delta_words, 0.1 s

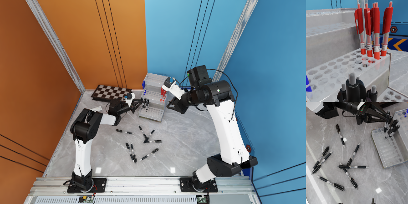R 81 481 390, -57 74 36, 56 3 83, 27. L -83 707 606, 88 -3 48, 48 6 -88, 15. Camera 878, 0 76 65, 100 0 0

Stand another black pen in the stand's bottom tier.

R right 0 open 1 L right 1 down 10 away 2 tipaway 0 close 15
